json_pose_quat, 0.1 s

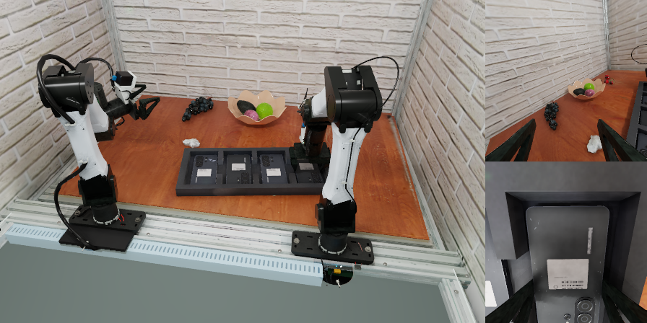R 308 -238 24, 21 4 -98, 18 -98 0, 78. L 359 288 224, 79 -61 10, -58 -78 -24, 76. Camera -601 -174 701, 80 13 -59, 16 -99 0
{"right": {"position": [0.308, -0.238, 0.024], "rotation": [0.008, -0.990, -0.092, -0.109], "gripper": 0.078}, "left": {"position": [0.359, 0.288, 0.224], "rotation": [0.154, 0.604, -0.291, 0.726], "gripper": 0.076}}

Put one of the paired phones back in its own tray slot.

{"right": {"position": [0.312, -0.237, 0.024], "rotation": [0.003, -0.989, -0.088, -0.116], "gripper": 0.037}, "left": {"gripper": 0.077}}
